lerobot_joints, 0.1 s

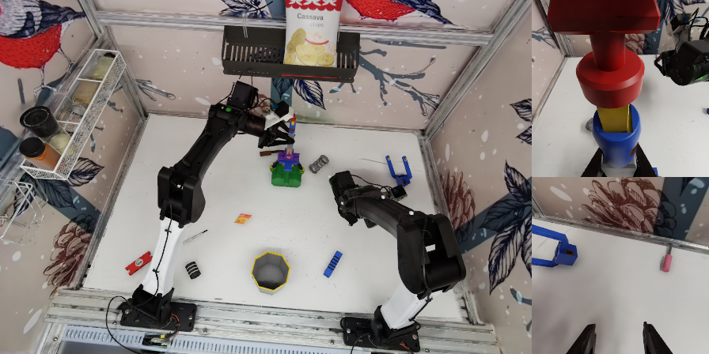R joints 20 102 60 -42 59 88, 342 -337 99, 32 -79 -53, -94 -34 -7, 37. L joints -19 141 142 -50 62 48, 487 -24 231, -1 -92 -38, -100 2 -1, 18. Camera -92 14 935, 53 3 -85, 8 -100 1
{"right_j1.pos": 20.0, "right_j2.pos": 102.2, "right_j3.pos": 59.9, "right_j4.pos": -41.5, "right_j5.pos": 58.6, "right_j6.pos": 88.4, "right_grip.pos": 41, "left_j1.pos": -18.9, "left_j2.pos": 141.3, "left_j3.pos": 141.6, "left_j4.pos": -50.3, "left_j5.pos": 62.2, "left_j6.pos": 47.8, "left_grip.pos": 20}

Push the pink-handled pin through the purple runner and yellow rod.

{"right_j1.pos": 13.6, "right_j2.pos": 106.4, "right_j3.pos": 59.0, "right_j4.pos": -44.9, "right_j5.pos": 60.7, "right_j6.pos": 93.9, "right_grip.pos": 42, "left_j1.pos": -18.9, "left_j2.pos": 141.3, "left_j3.pos": 141.6, "left_j4.pos": -50.3, "left_j5.pos": 62.2, "left_j6.pos": 47.8, "left_grip.pos": 5}
